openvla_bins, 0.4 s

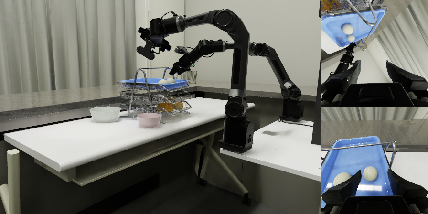R 79 -191 1403, -64 49 59, 62 -12 77, 65. L -29 -285 1159, -7 2 100, -85 -53 -5, 71. Camera 301, 0 -98 -18

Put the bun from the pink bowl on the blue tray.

169 111 86 128 130 125 169 128 128 128 128 128 128 184
